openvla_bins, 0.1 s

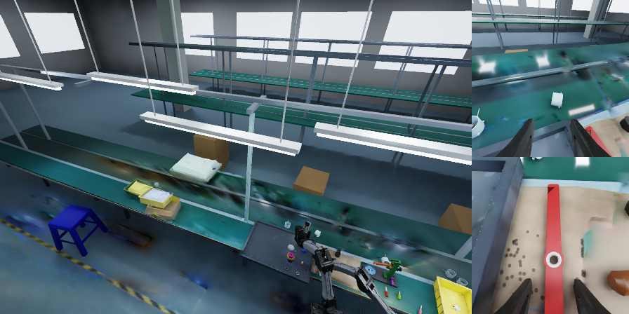R 717 873 1855, 26 23 94, 94 18 -30, 49. L 623 626 1894, 68 -18 71, 72 33 -61, 42. Camera 1754, 0 -84 -54

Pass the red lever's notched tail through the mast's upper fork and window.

127 127 128 129 127 128 138 128 128 128 128 128 128 118
